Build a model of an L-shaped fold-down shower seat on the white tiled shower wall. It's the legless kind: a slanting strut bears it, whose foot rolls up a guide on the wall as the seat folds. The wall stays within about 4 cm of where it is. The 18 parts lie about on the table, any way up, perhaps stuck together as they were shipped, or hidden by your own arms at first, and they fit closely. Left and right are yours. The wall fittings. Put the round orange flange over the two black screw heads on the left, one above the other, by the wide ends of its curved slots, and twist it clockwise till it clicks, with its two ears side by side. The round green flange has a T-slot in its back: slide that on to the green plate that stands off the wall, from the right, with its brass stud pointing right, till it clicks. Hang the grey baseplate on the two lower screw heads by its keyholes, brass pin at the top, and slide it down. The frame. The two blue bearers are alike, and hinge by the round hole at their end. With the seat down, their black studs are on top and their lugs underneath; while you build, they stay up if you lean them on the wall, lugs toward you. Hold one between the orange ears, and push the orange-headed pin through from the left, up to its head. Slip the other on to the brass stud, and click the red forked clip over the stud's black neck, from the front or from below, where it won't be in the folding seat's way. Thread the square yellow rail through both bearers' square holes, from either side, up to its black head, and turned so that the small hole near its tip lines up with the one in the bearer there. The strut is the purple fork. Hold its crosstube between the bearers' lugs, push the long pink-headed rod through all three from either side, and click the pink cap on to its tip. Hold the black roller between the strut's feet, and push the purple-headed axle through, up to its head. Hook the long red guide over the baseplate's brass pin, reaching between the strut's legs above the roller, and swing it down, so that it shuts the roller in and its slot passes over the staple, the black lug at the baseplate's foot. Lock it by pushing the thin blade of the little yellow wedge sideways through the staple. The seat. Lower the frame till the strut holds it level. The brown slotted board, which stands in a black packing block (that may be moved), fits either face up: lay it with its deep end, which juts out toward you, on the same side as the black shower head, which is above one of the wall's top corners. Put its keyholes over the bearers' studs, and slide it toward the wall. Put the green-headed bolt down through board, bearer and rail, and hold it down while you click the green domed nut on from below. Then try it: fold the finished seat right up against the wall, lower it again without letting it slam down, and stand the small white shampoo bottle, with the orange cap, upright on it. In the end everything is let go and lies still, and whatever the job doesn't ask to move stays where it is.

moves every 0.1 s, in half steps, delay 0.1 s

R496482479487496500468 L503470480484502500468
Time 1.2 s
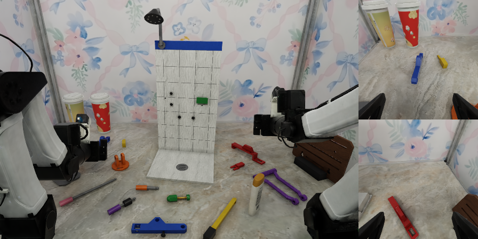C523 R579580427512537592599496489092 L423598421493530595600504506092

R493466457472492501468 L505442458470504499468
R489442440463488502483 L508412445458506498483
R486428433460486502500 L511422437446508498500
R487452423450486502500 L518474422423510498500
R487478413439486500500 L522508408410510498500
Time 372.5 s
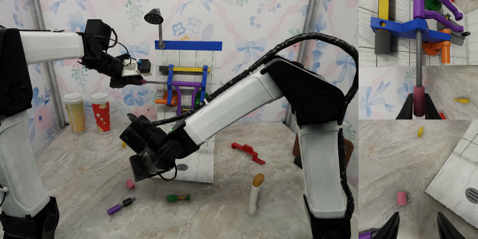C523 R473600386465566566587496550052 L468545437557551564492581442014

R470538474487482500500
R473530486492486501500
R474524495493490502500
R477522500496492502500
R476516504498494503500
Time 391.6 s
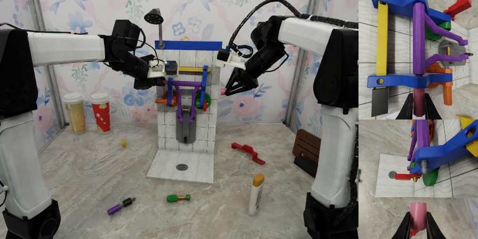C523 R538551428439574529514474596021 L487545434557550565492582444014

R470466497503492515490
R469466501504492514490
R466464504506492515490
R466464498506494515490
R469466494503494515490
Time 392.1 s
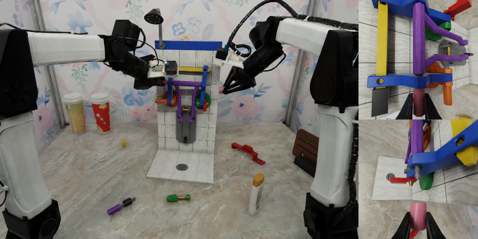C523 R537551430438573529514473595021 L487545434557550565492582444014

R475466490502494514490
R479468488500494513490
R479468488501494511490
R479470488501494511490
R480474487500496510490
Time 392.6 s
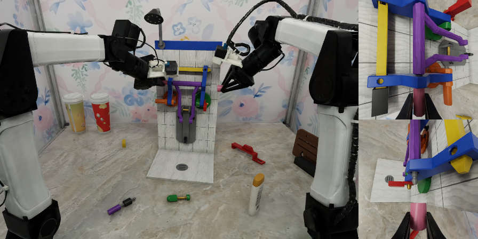C523 R535549430436570530513472595021 L487545434557550565492582444014

R487484487499496507490
R495490491
R499492494
R502494497
R502494497
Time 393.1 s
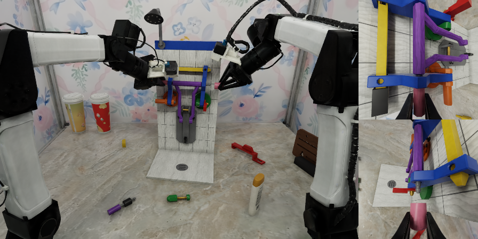C523 R533547429433568528512473596021 L487545434557550565492582444014

R501496498
R503496500
R503496500
R503496500
R503496500
R503496500
R503496500
R503496500
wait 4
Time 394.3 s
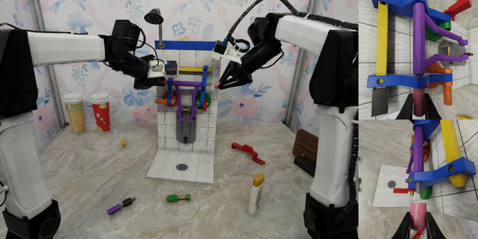C523 R533546429433568528512473595021 L487545434557550565492582444014

hold
R493502502
R486502502
R480502502
R479502504
R482500506
R483502509
R481502511
R479504511
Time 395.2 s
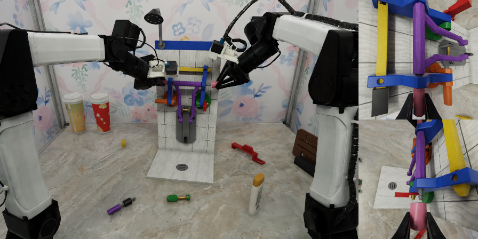C523 R530546428433568528512473595021 L487545434557550565492582444014

R484504510
R489506511
R487506510
R487506510
R487506510
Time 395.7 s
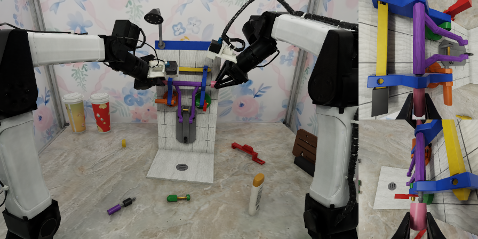C523 R530546428434569529513473595021 L487545434557550565492582444014

R487506510
R488506509
R488506509
R492504504
hold
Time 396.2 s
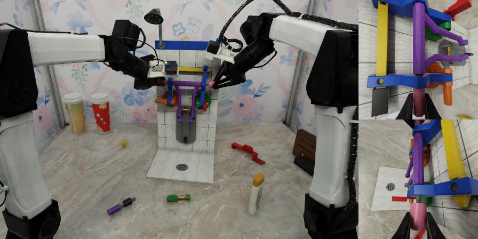C523 R528546430433569529512471595021 L487545434557550565492582444014

R506502499
R506502499
R506502499
R504502498
R502502497
R502502497
R502502497
R502502497
R502502497
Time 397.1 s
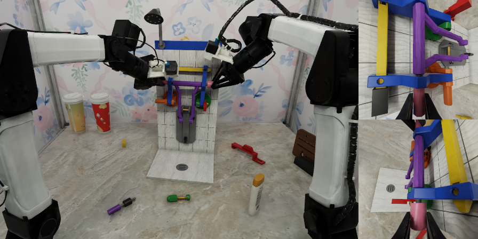C523 R528546429433568529512472595021 L487545434557550565492582444014

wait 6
R494500498
R486498499502500501490
R480494500502498501490
R476492501502498504490
R469488501505494507490
R461484498505490509490
R463484499507490508490
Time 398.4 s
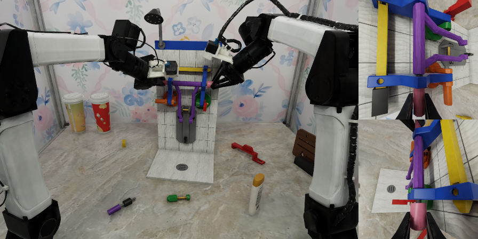C523 R527546430432568528513473595021 L487545434557550565492582444014

R467484497507492508490
R472484496505494507490
R481488498505496504490
R488490499503498502490
R493492499503500500490
R499496502501502498490
R503498502502504497490
R509500502501506496490
R509500502501506496490
R508500503501506496490
R506500502502504494490
R506500502502504494490
